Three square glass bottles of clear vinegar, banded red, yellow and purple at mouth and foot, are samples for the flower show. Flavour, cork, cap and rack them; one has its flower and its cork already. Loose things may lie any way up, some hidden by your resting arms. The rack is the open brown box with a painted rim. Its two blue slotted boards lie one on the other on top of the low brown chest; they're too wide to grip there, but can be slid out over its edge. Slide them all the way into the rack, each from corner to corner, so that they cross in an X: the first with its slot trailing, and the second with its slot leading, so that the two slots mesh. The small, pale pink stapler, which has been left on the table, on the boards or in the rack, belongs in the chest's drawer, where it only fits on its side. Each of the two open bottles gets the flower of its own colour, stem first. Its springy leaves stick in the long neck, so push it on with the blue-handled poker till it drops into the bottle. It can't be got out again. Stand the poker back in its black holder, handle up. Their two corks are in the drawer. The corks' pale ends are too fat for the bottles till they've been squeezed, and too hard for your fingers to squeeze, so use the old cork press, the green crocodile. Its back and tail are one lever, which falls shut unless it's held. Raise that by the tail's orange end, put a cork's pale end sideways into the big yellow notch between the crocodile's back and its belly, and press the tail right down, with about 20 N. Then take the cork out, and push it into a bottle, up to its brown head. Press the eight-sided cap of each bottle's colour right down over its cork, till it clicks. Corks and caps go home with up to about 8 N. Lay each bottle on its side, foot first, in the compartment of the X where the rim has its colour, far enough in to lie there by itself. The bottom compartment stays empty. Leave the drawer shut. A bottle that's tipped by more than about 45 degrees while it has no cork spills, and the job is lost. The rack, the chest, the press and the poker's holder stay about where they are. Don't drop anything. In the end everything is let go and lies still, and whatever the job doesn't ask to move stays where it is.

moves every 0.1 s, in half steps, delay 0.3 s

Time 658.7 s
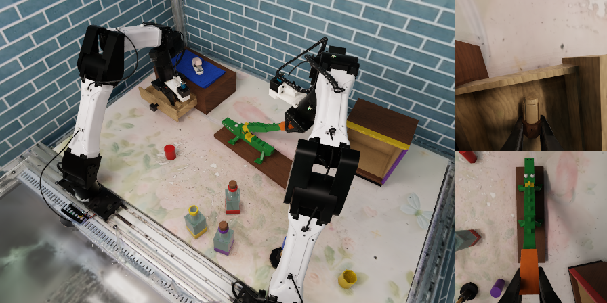C552 R539658387470591527569501572018 L453697454516597480422500437019

L494466487494500502490
L496452491494498502490
L498438494496494501490
L510438503500478497490
L519444506501462494490
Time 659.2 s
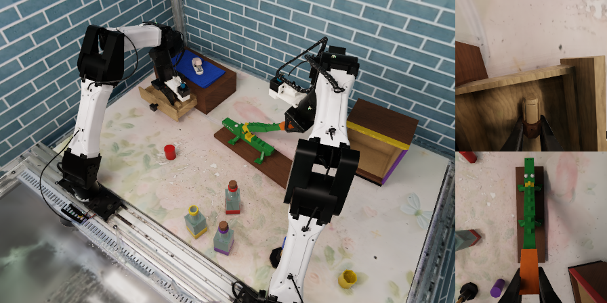C552 R539658387470591527569501572018 L452696453515597479422499437019

L538440488499438488490
L558426471500418480490
L576420438497406472490
L589416422496400466490
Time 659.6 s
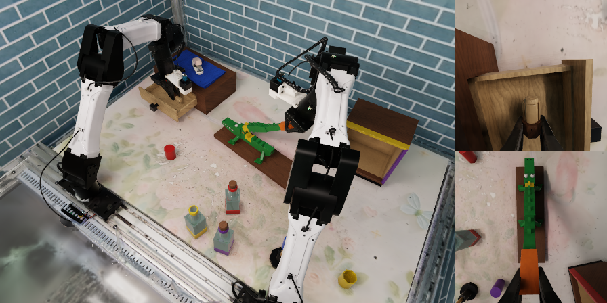C552 R539658387470591527569501572018 L453691454516597480430497429019

L599426415489400464490
L602442415482400461490
L605456416475404461490
L608460418471406459490
